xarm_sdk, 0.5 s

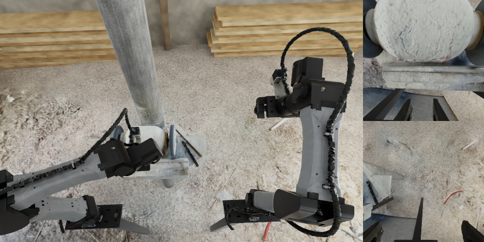R 270 -349 1538, 46 2 -89, 0 -100 -1, 93. L 172 115 1391, 45 3 -89, 1 -100 -3, 27. Camera -100 -45 2079, 53 0 -85, -3 -100 -2
right.set_servo_cartesian([269.8, -349.0, 1538.1, -179.1, -27.2, -0.2])
right.set_gripper_position(850)
left.set_servo_cartesian([172.1, 115.1, 1391.3, -178.3, -26.7, 0.0])
left.set_gripper_position(245)

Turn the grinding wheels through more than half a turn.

right.set_servo_cartesian([269.7, -349.0, 1538.1, -179.1, -27.2, -0.2])
left.set_servo_cartesian([176.5, 180.8, 1376.2, -180.8, -36.0, -2.8])
left.set_gripper_position(258)
